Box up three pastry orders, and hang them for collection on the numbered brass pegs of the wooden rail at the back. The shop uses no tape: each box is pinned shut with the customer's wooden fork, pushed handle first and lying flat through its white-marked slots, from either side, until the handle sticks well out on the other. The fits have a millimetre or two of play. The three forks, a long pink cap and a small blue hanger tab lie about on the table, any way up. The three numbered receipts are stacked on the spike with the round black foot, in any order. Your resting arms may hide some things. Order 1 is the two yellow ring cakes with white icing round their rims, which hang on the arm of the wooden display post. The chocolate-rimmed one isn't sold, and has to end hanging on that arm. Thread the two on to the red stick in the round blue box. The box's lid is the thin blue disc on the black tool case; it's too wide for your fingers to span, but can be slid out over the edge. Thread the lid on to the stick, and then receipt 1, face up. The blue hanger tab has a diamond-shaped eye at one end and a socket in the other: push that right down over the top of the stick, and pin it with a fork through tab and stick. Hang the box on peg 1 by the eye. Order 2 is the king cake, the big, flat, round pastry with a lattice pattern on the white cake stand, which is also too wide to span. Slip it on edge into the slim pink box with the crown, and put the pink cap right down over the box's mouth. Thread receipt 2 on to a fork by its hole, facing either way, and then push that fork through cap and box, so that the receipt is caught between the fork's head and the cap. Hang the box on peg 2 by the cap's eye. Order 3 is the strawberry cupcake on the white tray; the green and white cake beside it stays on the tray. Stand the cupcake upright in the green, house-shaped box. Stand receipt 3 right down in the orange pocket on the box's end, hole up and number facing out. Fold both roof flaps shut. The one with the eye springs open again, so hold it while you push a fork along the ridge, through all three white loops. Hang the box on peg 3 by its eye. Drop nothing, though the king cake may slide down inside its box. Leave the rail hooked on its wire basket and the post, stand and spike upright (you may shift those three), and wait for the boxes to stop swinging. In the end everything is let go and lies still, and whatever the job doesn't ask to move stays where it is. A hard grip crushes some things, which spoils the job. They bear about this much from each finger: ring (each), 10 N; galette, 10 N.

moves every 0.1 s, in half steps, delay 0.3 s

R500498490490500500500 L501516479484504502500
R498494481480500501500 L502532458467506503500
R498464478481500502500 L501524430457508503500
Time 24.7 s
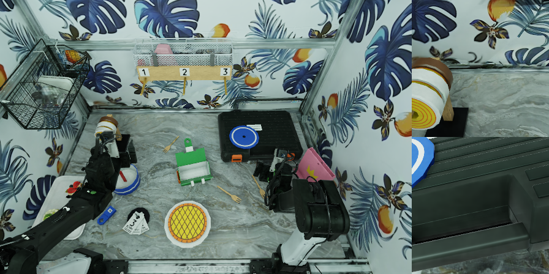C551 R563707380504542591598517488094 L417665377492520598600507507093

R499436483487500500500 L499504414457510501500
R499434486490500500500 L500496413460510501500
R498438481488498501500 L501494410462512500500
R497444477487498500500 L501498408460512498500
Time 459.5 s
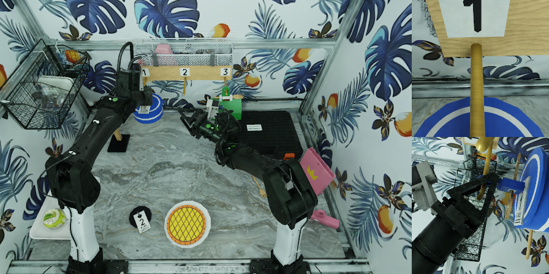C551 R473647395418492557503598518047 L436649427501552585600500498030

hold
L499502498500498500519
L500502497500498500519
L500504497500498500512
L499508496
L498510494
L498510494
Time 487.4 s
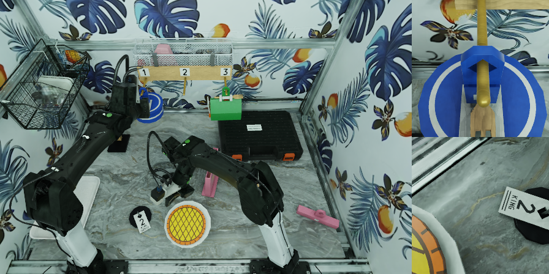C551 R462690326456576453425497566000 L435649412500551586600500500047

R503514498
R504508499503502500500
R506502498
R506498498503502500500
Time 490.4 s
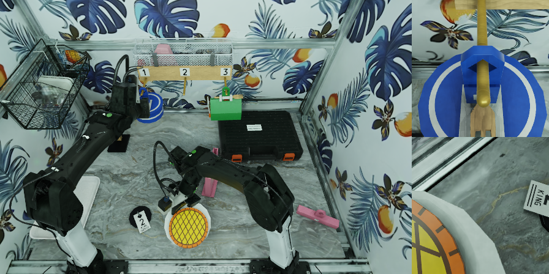C551 R469695321456577454426498567000 L435649412500551586600500500047

R518504484
R513504487
R513504490
R513506490
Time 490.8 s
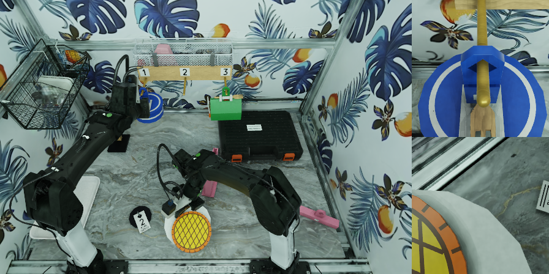C551 R472695318456577454426497567000 L435649412500551586600500500047

R514506486
R513504487
R511504489
R507504492
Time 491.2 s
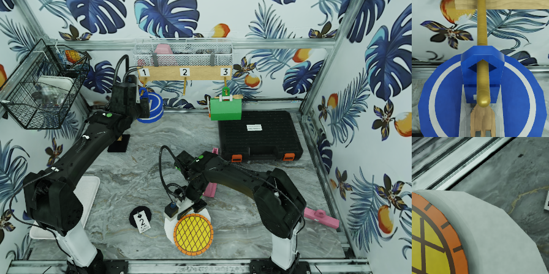C551 R474695316455577454426497567000 L435649412500551586600500500047

R505506496
R503504498
R503504498
R503506498
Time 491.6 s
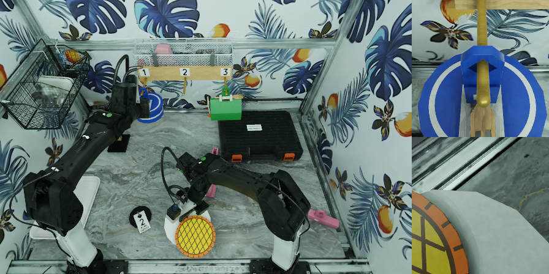C551 R475695315455577454426497567000 L435649412500551586600500500047

R503504498
R503504498
R502504499
R502504499
R502504499
R502504499
R502504499
R502504499
R502504499
R502504499
hold
R497506502496500495500
R491508507495500494500
R487500513495500494500
R482496516496500495500
R486478514496500495500
R490462510496500495500
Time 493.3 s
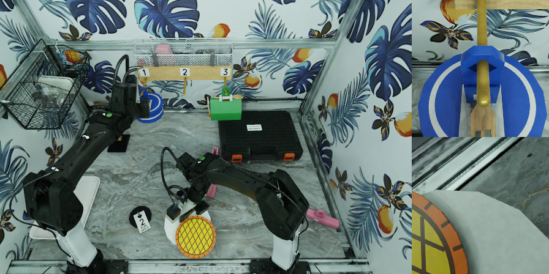C551 R475695315457577452426501567000 L435649412500551586600500500047

R493436508503500495500
R498420504511502494500
R501438494518504484500
R505458483523506474500
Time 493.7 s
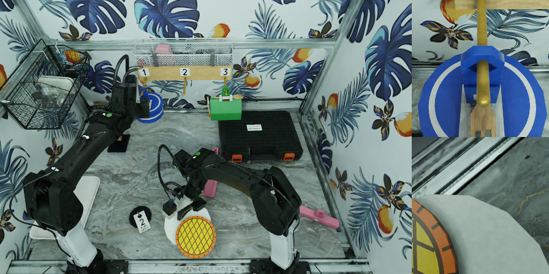C551 R473691317460577450426505567000 L435649412500551586600500500047

R510476467528506465500
R513482459533506461500
R515484458539508462535
R517480461544510465535
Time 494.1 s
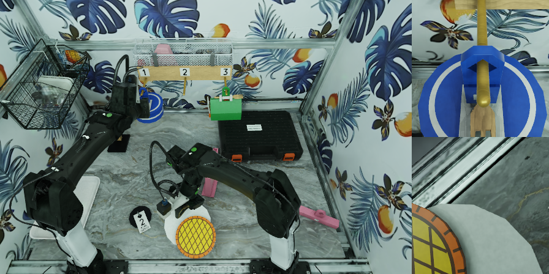C551 R473686313470584456427509567000 L435649412500551586600500500047

R516474469550514470523
R519470475553514473500
R518466481555516479500
R518464484559516484500
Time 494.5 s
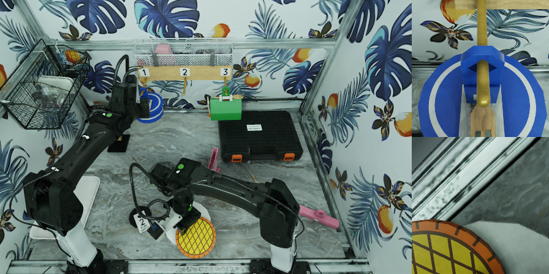C551 R476686303490595471428513568034 L435649412500551586600500500047

R514454489562518494500
R513446490562516502500
R509440493563516509500
R508438494562516514500
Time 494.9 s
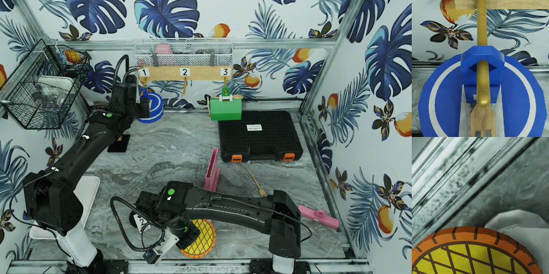C551 R479684295503600496430505571034 L435649412500551586600500500047

R508440497560516518500
R508442497560514521500
R505438496556512529500
R502434493553510535500
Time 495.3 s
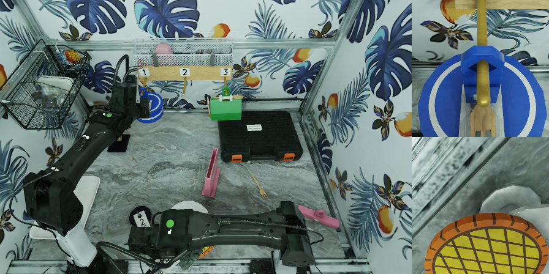C551 R481678289502597523432485571034 L435649412500551586600500500047

R501434494548510541500
R498436494545510544500
R499444496543512545500
R498450494540512545500
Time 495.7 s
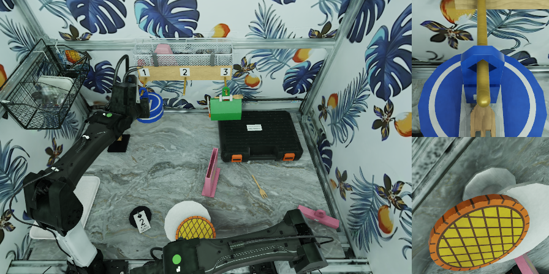C551 R482671284492589546435461565034 L435649412500551586600500500047

R501464494538512544500
R501472494533510545500
R503486495532510541500
R503494495533510538500
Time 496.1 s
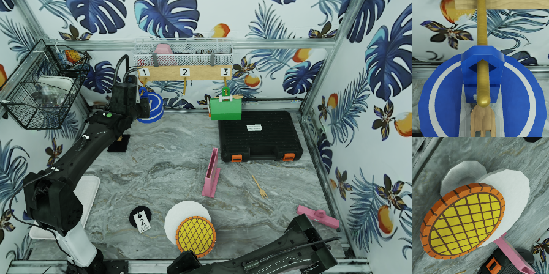C551 R484668280481577561443441557034 L435649412500551586600500500047

R506506495532512546500
R510516497534516552500
R519532498535510557500
R524540499534504562500
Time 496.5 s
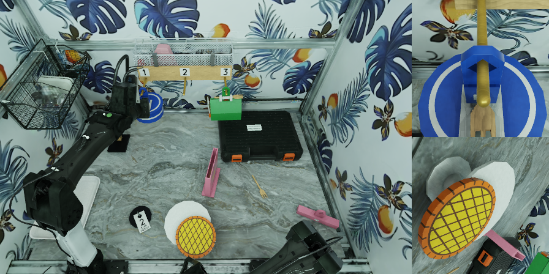C551 R487670278474564572452427548034 L435649412500551586600500500047

R513522500524500553500
R510518503519492554500
R510516503517486558500
R521526507522476554500
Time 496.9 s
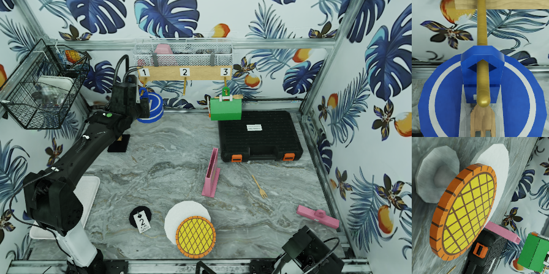C551 R495679278467545583466412534034 L435649412500551586600500500047

R517522505518472552500
R500510500509476544500
R489508499506478533500
R480510498504478525500
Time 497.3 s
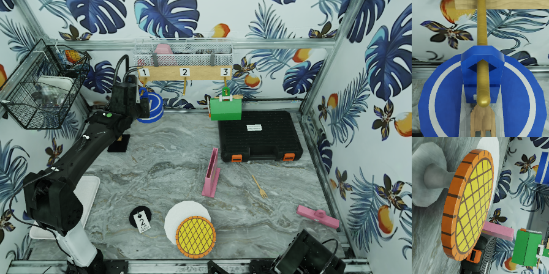C551 R502685281454528584479404521034 L435649412500551586600500500047

R482514499507478515500
R482506494504482512500
R478500495501488512500
R478494497501490512500
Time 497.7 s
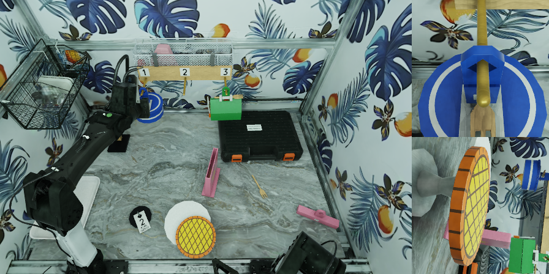C551 R503689283446521582485402515034 L435649412500551586600500500047

R481496505503492510500
R482496506503494510500
R485492507503496510500
R488488507503498510500
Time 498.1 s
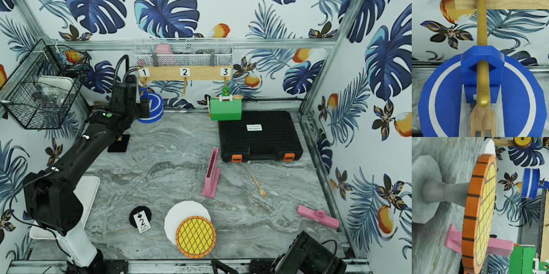C551 R502691283443520580485402514034 L435649412500551586600500500047

R488486504503496510500
R488484501502496509500
R486484498500494510500
R488484497500496510500
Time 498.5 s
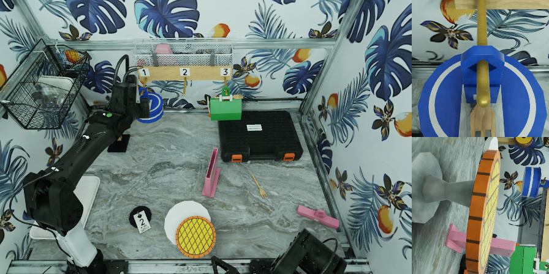C551 R502692285445520581485402514034 L435649412500551586600500500047

R488484497503496510500
R488486497503496510500
R489488499502496509500
R490490497502498506500
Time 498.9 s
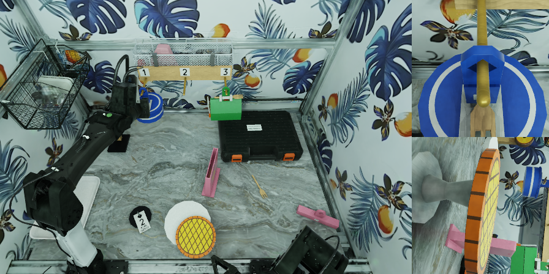C551 R502692285444520580485402514034 L435649412500551586600500500047

R495494497
R498496497
hold
hold
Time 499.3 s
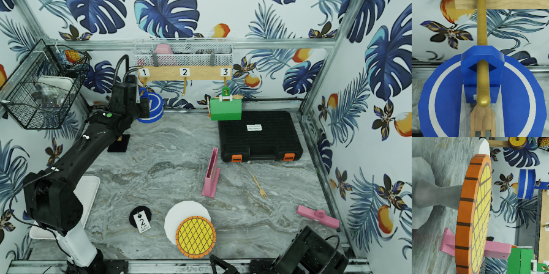C551 R501690285442517580488401512034 L435649412500551586600500500047

hold
hold
hold
hold
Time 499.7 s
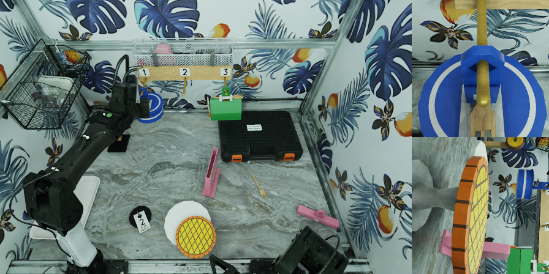C551 R500690285442517580489401513034 L435649412500551586600500500047

hold
hold
R494508499497498500500
R489514499
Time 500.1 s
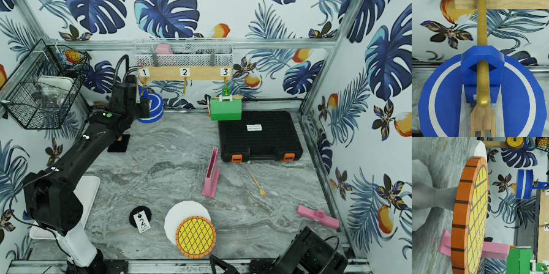C551 R500690285442516580489401512034 L435649412500551586600500500047

R484520502
R486522511
R483520514500496500500
R476516511
R467510510501494502500
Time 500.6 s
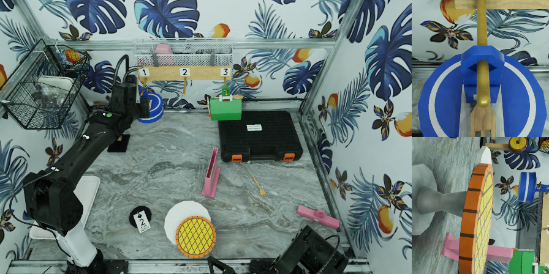C551 R499692286442518580487402513034 L435649412500551586600500500047

R461504508501494504500
R459496509501494507500
R457488511497496510500
R461484515497496512500
